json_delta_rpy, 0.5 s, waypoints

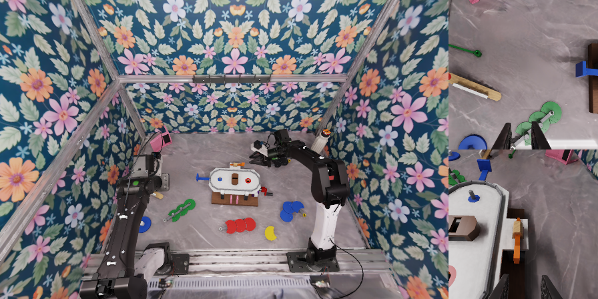R 435 -86 128, 10 85 -51, 99 -10 2, 30. L 269 315 213, 57 0 -82, 1 -100 1, 20. Camera -119 62 883, 64 -1 -77, -1 -100 0

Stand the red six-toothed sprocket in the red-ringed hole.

{"right": {"position": {"x": -24.7, "y": -75.4, "z": 18.9}, "rotation": {"roll": -0.4, "pitch": 4.9, "yaw": -23.7}}, "left": {"position": {"x": -0.1, "y": -0.2, "z": 0.1}, "grip": 0.22}}
